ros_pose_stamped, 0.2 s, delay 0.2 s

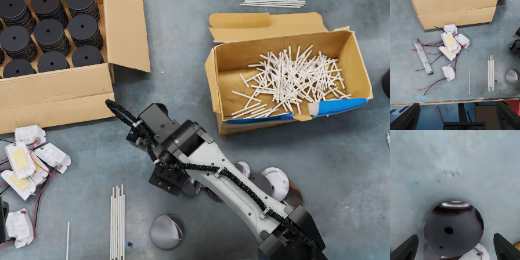R 407 42 39, 14 7 -99, 87 -48 9, 91. L 268 355 311, 44 -1 -90, 1 -100 2, 94. Camera 119 14 1071, 33 -1 -94, -4 -100 0
right_pose: {position: {x: 0.4069, y: 0.0416, z: 0.0388}, orientation: {x: 0.856, y: 0.510, z: 0.081, w: 0.005}}
right_gripper: {position: 0.0909}
left_pose: {position: {x: 0.2684, y: 0.3552, z: 0.3114}, orientation: {x: 0.974, y: 0.005, z: 0.228, w: 0.007}}
left_gripper: {position: 0.0940}

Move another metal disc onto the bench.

right_pose: {position: {x: 0.4046, y: 0.0410, z: 0.0256}, orientation: {x: 0.854, y: 0.513, z: 0.081, w: -0.004}}
right_gripper: {position: 0.0913}
left_pose: {position: {x: 0.2683, y: 0.3552, z: 0.3115}, orientation: {x: 0.974, y: 0.005, z: 0.228, w: 0.007}}
